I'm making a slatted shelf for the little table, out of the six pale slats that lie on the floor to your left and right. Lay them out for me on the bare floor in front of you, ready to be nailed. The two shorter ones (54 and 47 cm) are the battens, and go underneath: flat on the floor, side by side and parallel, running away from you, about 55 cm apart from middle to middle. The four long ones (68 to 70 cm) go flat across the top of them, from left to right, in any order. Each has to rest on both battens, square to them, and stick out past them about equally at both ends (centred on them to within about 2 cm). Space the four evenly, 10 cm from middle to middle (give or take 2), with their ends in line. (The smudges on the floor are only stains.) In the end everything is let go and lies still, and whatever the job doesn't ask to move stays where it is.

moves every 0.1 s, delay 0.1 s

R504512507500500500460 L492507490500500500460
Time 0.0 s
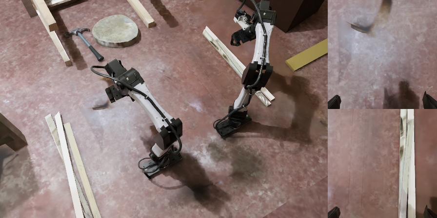C560 R593744492477589539586500551092 L451745412477589539586500551092

R508525515500500500460 L483514480500500500460
R509529516499500500478 L481515477501501501479
R510532516496500499500 L483513477500504500500
R510534517494500497500 L484513476499506500500
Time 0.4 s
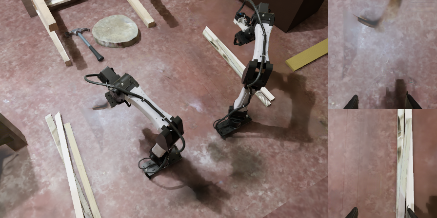C560 R595751497477589539587500550050 L445751406477590536583499555051

R512538519491501495500 L481515475497507499500
R511530514492501495500 L486512483498507499500
R511530514493502494500 L485514484497508499500
R512531516493502494500 L483518480496507498500
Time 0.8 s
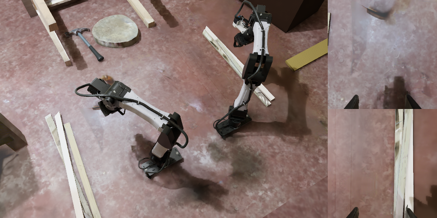C560 R598762502480593532587502549049 L438755397478592533584500554050

R512538518491502493500 L479521475495506497500
R509532514492502495500 L485517482497506498500
R508530514493502494500 L485517483497506498500
R507530515493502494500 L482518480497506498500
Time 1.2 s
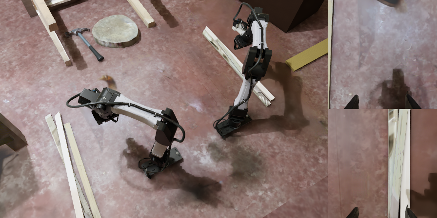C560 R602773507485596524588502547049 L432761389482594528585500553050

R508537518492502493500 L477522476496505498500
R507529515493502494500 L483518482497506498500
R507525516495502494500 L483517482497506499500
R507524519496502493500 L480518479496505499500
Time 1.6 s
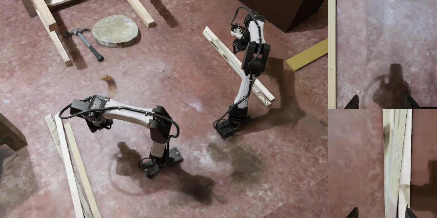C560 R605786510490599513589503546049 L426768382486596524586500551050

R508530522495502493500 L477523474495504498500
R506525517495502494500 L482519479496504498500
R506526516496502494500 L482519478495504499500
R505527517497502493500 L480520476494505499500
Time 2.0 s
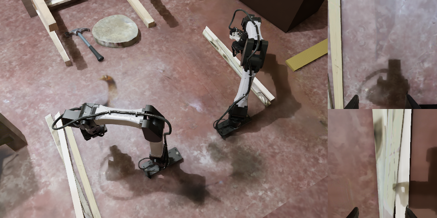C560 R607796514494600505590503544049 L420774375489597520587499550050

R505533518496502493500 L477524472493504498500
R503526513496502495500 L481518477495504499500
R503522511499501496500 L480516477495504500500
R502518511503501497500 L477516476494504501500
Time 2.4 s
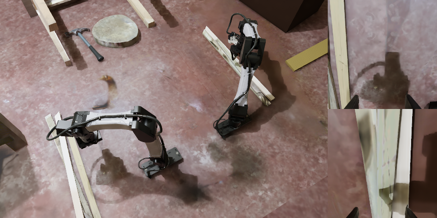C560 R609807516498600498590502543049 L415782367494599515588498548050

R501521509502500497500 L473521472493503500500
R499521500 L477515478495503501500
R498515498 L477515478495503501500
R498509499 L475516477494503501500
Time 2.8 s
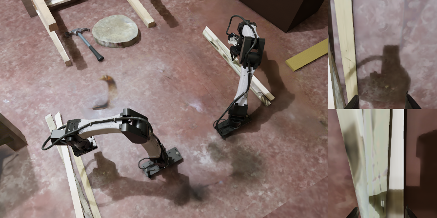C560 R610812519500600501590500543049 L410790360497599510588498547050

R498505500 L472522473493503500500
R497505500 L479517478494503500500
R498505500 L480519479495503501500
R497505500 L479519481495503502500
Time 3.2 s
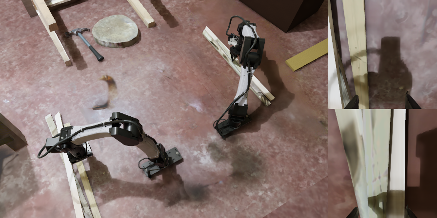C560 R610812519500600501590500543049 L404798354500600505589498546050

R498505499 L480522480495502501500
R498504499 L483520482495502500500
R499502500 L486511487497502501500
R500501500 L487508490498502502500
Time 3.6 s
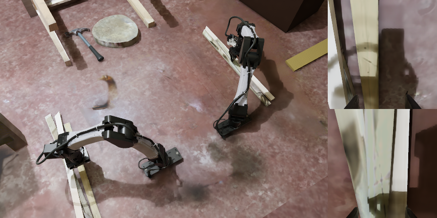C560 R609813519501600500590499543049 L400807349502600501589498545050

L488507492499501503500
L490509493
L493509494
L496511495
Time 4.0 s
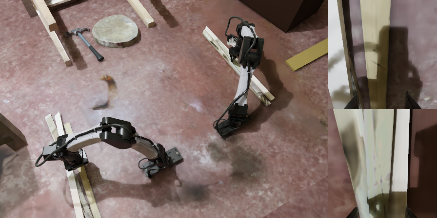C560 R609814519501600500590499543049 L397809348499600500590501544050

L498512495
L500513495
L501514495
L501511496
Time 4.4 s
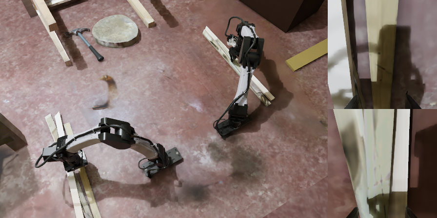C560 R609814519501600500590499543049 L396811347498600500590502544050

L501508496
L501506496
L501505496
L501505496
L501505497
L501505497
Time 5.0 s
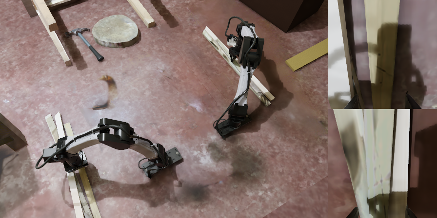C560 R609814519501600500590499543049 L396813347498600500590501544050

L501503499
hold
hold
hold
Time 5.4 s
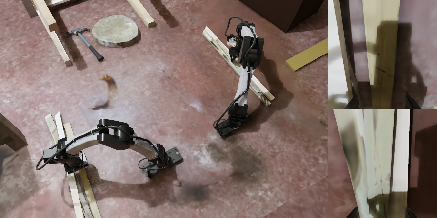C560 R609814519501600500590499543049 L397814346499600500590501544050

R498504499500501501500 L501506500
R496508498 L503512499500500499500
R497510498 L504513500
R497509499 L503510500
R498508500 L501505500
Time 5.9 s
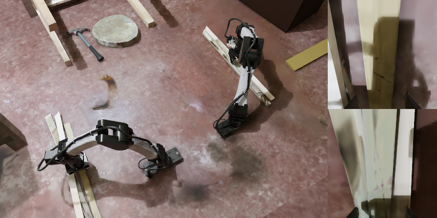C560 R609816519501600500591499542049 L397817346500600500590500544050

R498508499
R498506499
R498504499
R498502500
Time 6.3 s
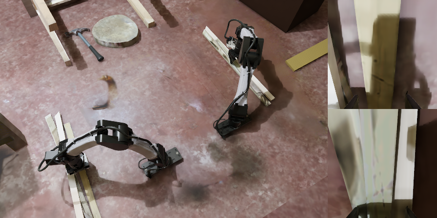C560 R609818518501600500591499542049 L397818346500600500590500544050

R498502500
R498502500
R498502500
R499502500
R499502500
R499502500
R499502500
L500502500
L500504500
L500505500
L500505500
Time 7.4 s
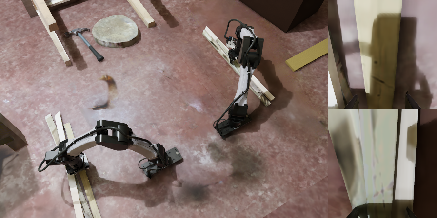C560 R609818518501600500591499542049 L397819346500600500590500544050

R499501500499500501460 L500504500
R499501500499500501460 L500503500
R502501500500500500472
R504501500500501499474
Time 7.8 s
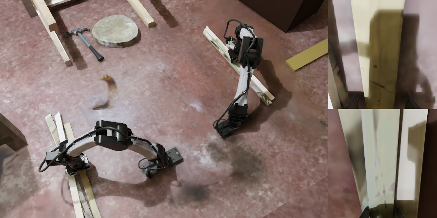C560 R608818519500600500591500543027 L397820346500600500590500544050

R504497504501501499474
R505493508503501499474
R504487508503501499490
R504481506
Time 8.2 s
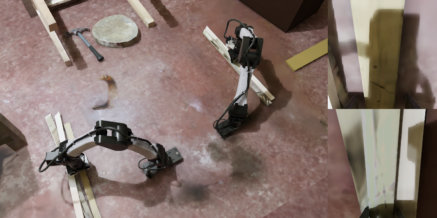C560 R608818519500600500591500542027 L397820346500600500590500544050

R503471503
R503461501502500499490
R502454498503500499490
R502450498505500499490
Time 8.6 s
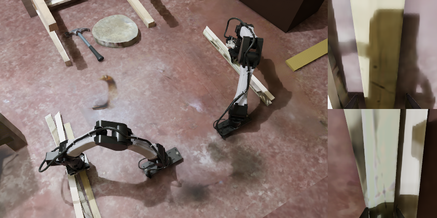C560 R607815517499600496591502542027 L397820346500600500590500544050

R502457500506500499490 L500500500500500500460
R503459506509500498490 L500500500500500500460
R504461510511500498490 L501500500500500500469
R504462509510500498490 L501500500500500500469
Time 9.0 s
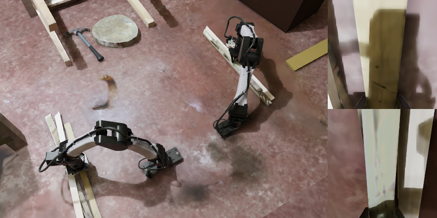C560 R607813515499600491591505542027 L397820346500600500590500544032

R504463509510500498490 L501500500500500500469
R504464509510500498490
R503467508509500499490
R503476505506500499490 L496496500500500501490
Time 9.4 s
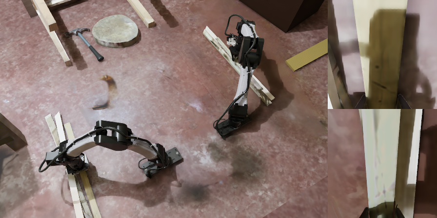C560 R607807517500600498591501542027 L397820346500600500590500544032

R502488502503500499490 L491492499500500503490
R502499499 L491486499
R501502498 L491480499500500503490
R501502498 L492472500500500503490
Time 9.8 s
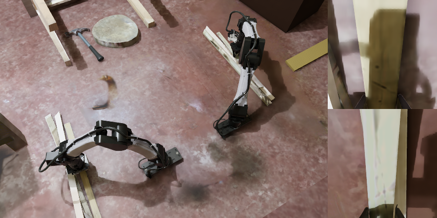C560 R608803518500600501591499542027 L398820346501600500590499544032

R501502498 L492467500500500504490
R501502498 L490464500500500506490
R500502498 L487466499499500507490
R500502498 L487465499499500508490
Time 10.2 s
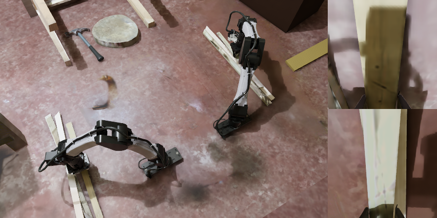C560 R608803518501600501591499542027 L400817346505600500590495544032

R500502498 L489466500499500508490
R500502498 L491467500499500507490
R499502498 L491467500499500507490
R499502498 L491468500500500507490
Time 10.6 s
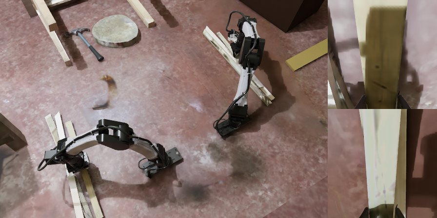C560 R608803517501600500591499542027 L401814346506600500590495544032

L491468500500500507490
L490468500500500507490
L488471500499500508490
L487474500499500508490
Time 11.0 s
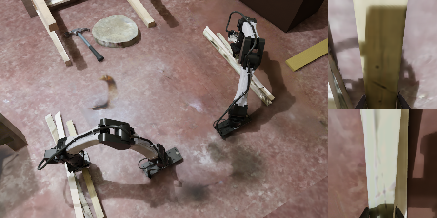C560 R608804517500600500591500542027 L402812347507600500590494544032

L487475500500500508490
L487476500500500508490
L487476500500500508490
L490480500500500506490
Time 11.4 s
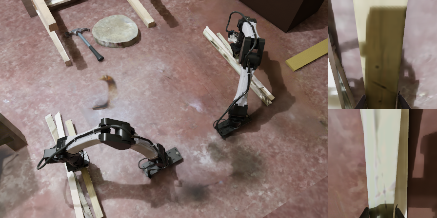C560 R608804517500600500591500542027 L400808346503600500590498544032

L494488500500500504490
L498497501
hold
hold
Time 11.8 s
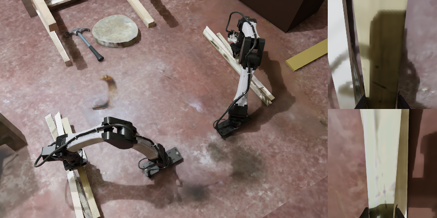C560 R608804517500600500591500542027 L399805346499600499590501544033

R487498494 L508499514
R474497487500499501490 L515497526
R474496489 L517498526
R467495491502498501490 L520500532
R464497488 L523504534501497497490
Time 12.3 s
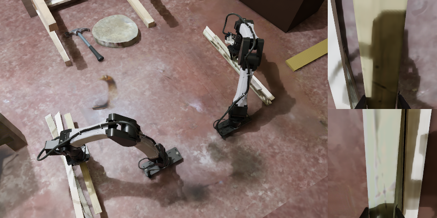C560 R602803512500600498590500544027 L402802352498600499590502543033

R458498483501499501490 L527504539501497497490
R466498488 L521504531501496498490
R466499489501500501490 L522503531500496498490
R465502488501500501490 L523504533500495498490
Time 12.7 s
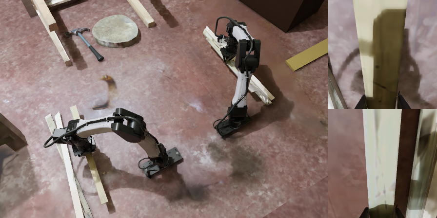C560 R591802507501600499588500547027 L408801362499600500590501543033

R458504484 L527504539500496497490
R465502487 L522505530500496498490
R467504487501501501490 L523506529500495498490
R466507487 L525507531500495497490
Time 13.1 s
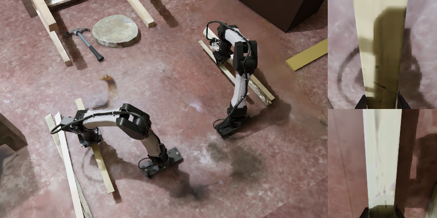C560 R580803501501600499587500549027 L414800374499600500590501544033

R460510483 L528506538500496497490
R467508487 L523506529500496498490
R474512490500503501490 L524507528500495498490
R478516493501503502490 L525508530500495497490
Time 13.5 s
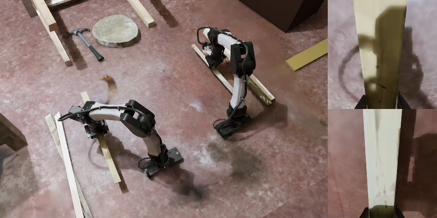C560 R570805496501600499587500550027 L420800384499600500590501544033

R476521490 L528509536500495497490
R480516491 L523509528499495497490
R485514494 L523510528499495498490
R490515498 L524510530499495498490
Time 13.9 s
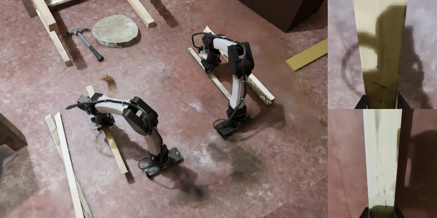C560 R565811493500600500587499549027 L426800396499600501589501545033

R491518498 L528512535499495498490
R492516497 L523512525499495497490
R493515497 L523515524498495497490
R494516497 L524519527498495497490
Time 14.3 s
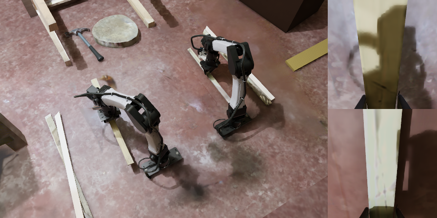C560 R564813493500600502588499548027 L432800406498600502589501545033

R494517497 L528522533498496497490
R495516497497500500490 L523522523496496496490
R495517497496500500490 L521528520496495495490
R495518497496500500490 L520533522496496496490
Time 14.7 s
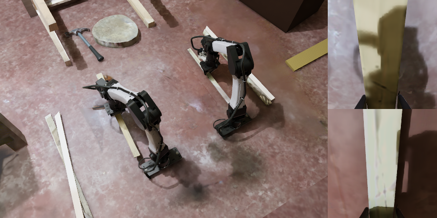C560 R564814494500600503588499548027 L438802416498600503589501546033

R495519496496500500490 L518531520496497497490
R495519496496500500490 L516533512496497497490
R495518496496500499490 L512535505496497497490
R495517496496500499490 L511535499495497496490
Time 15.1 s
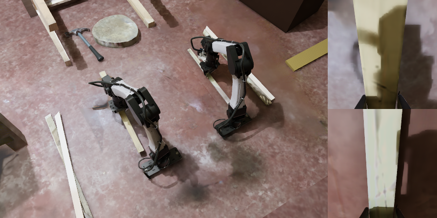C560 R564816494499600503588499548027 L441808423497600504588501547033

R495516496496500500490 L512534494494498495490
R495515496496500500490 L511529493495499496490
R495515496496500500490 L510526493495499497490
R495515496496500500490 L510524493495499496490
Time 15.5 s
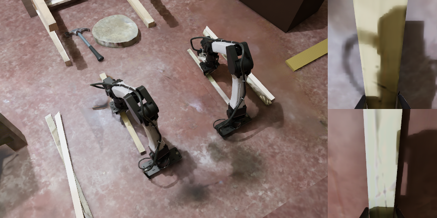C560 R564816494500600503588499548027 L441813424497600504588500548033

R496511497497500500490 L510523493495499496490
R498506498498500500525 L510521493495500496490
R498502499500500500525 L510519493495500496490
R499501500500500500520 L510518493495500497490
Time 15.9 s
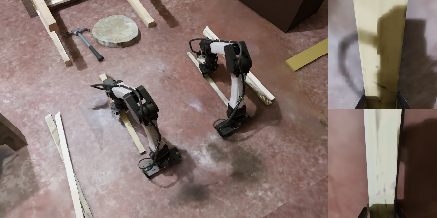C560 R563819493500600500588499548040 L441815424498600504587500549033

L510518493495500497490
L510518493495500497490
L508514494496499497490
R499498503500500501500 L504507497
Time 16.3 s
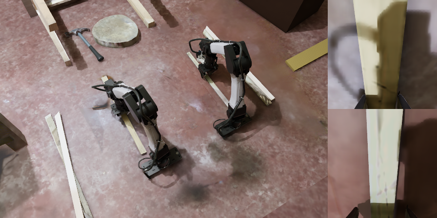C560 R563820493500600500588499548050 L443818423500600501588500548033

R498496506502500501500 L501502499
R499481506
R501465505
R500462508503500501500
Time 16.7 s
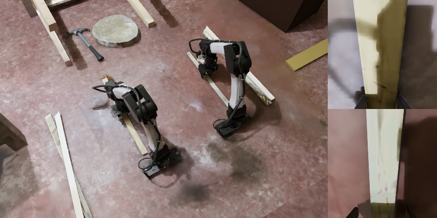C560 R563819491502600496588500548050 L443819422501600500587499549033

R510459512506500503500 L500501500500501500525
R522458510507500503500 L500501500500501500525
R532457506507499503500 L500500500500501500521
R525464508507498502500
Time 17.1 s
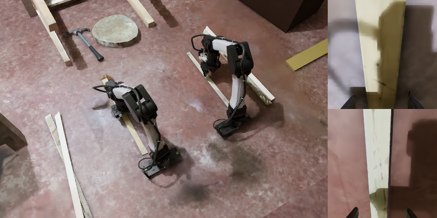C560 R569810491502600496589500546050 L443819423500600500587500549056

R527472504506497502500 L499499501
R534479501505497501500 L498498503500500501500
R542480497504497501500 L497497504501500501500
R534482495503497501500 L496496504
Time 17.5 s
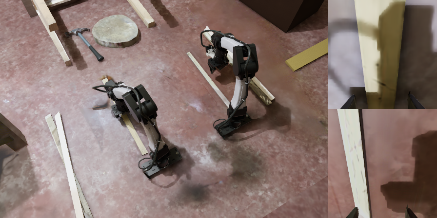C560 R577806491501600499589500546050 L444819423500600500587500549056

R533485493503495501486 L496486504
R537486491503495501486 L496476504
R543485488502496500492 L494466506502500502500
R533485491503496500500 L491467509504500503500
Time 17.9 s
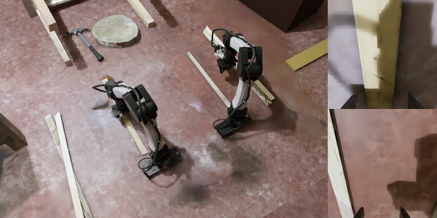C560 R589804489501600499589500546037 L444817422503600497587499549056

R531487491503495500500 L485463503505501504500
R536488488502495500500 L481459494505501504500
R543487486502496500500 L477455488505502505500
R533487488503495500500 L477462492506502505500
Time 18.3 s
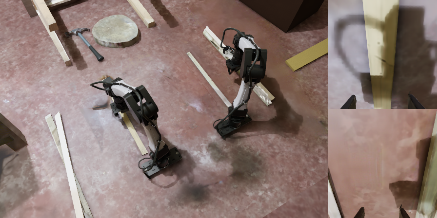C560 R600803486500600498589500546036 L443810420504600496587499549056

R531488487503494500500 L474470487505503505500
R534489484502495500500 L471477479504503504500
R540489482502496500500 L467479471503503504500
R530489485502495500500 L473479478504504504500
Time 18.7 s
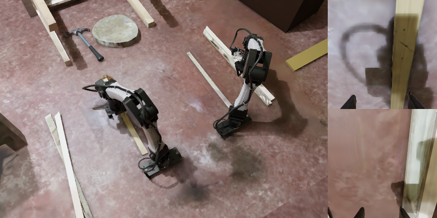C560 R611802482500600498589501547036 L437805413503600498587499549056

R529490484503494499500 L475480478504505504500
R532490481503495499500 L473481475503505504500
R538490478502495499500 L469481469503505504500
R529491483502495499500 L474482477503505504500
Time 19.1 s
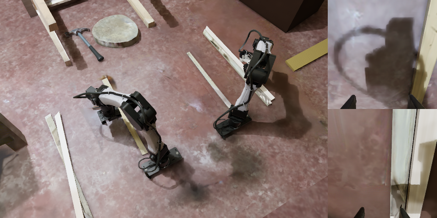C560 R622802477500600498588501547036 L430804404503600498587498548056

R528492481502494499500 L474482478503505505500
R531492477502495499500 L472482475503505505500
R536493473502496498500 L468482469502505504500
R527492479502495498500 L473483476502505504500
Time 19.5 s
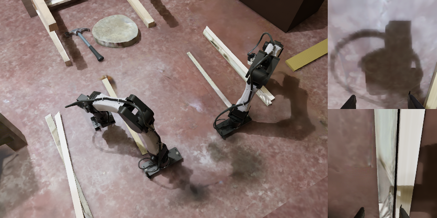C560 R632802471499600498588502547036 L423803395503600499588498547056

R525493478502494498500 L474486476502505504500
R528494474502495498500 L473490472501505503500
R533495468502495498500 L469491466501504502500
R525494476502495498500 L475493474500505502500
